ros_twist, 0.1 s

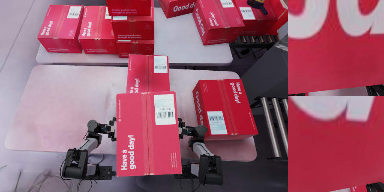R 246 -162 217, 17 99 1, 93 -16 32, 95. L 237 113 213, -6 -100 0, -97 6 -22, 95. Camera -17 0 1248, 42 -1 -91, -1 -100 1

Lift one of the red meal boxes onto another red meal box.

right_twist: {linear: {x: 0.020, y: -0.002, z: -0.012}, angular: {x: 0.01, y: 0.05, z: -0.03}}
right_gripper: {position: 0.095}
left_twist: {linear: {x: 0.028, y: -0.007, z: -0.001}, angular: {x: -0.05, y: 0.03, z: -0.03}}
left_gripper: {position: 0.095}
